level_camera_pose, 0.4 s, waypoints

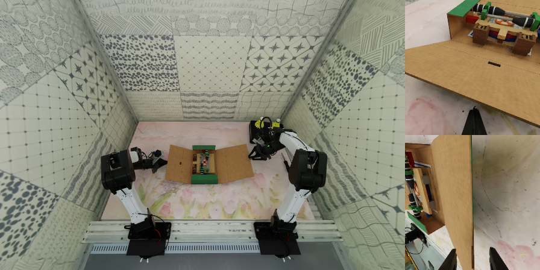R 298 757 449, -63 78 -1, 78 63 0, 34. L -220 812 445, 86 41 31, 34 -1 -94, 0. Camera 859, 0 77 63, 100 0 0
R575689362437578499578563500034 L445703361586541531534499406000

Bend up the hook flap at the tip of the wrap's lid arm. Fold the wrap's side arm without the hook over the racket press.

R575689362437578499578563500000
